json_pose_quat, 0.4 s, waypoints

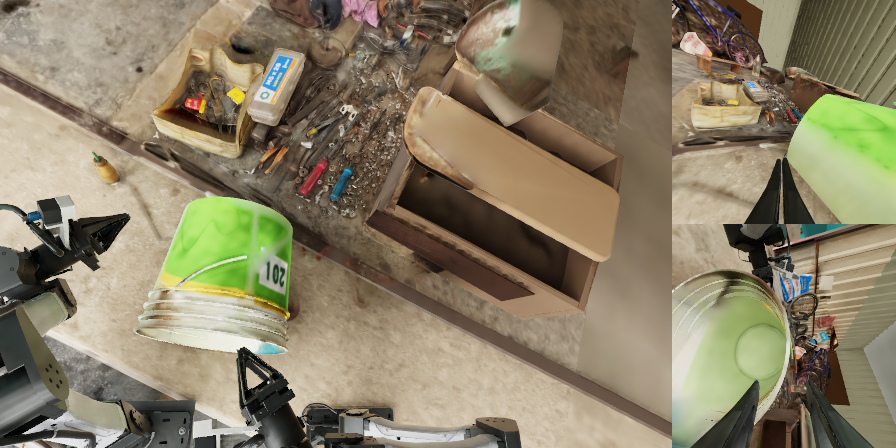R 137 22 271, 83 54 -15, 22 -7 97, 46. L 386 271 169, 63 -77 1, -74 -60 30, 0. Camera 144 20 908, 33 -21 -92, 1 -98 22
{"right": {"position": [0.137, 0.022, 0.271], "rotation": [0.262, 0.419, 0.631, 0.598], "gripper": 0.046}, "left": {"position": [0.386, 0.271, 0.169], "rotation": [0.397, 0.675, -0.201, 0.588], "gripper": 0.000}}

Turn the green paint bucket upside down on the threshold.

{"right": {"position": [0.148, -0.010, 0.319], "rotation": [0.075, 0.518, 0.554, 0.647]}}
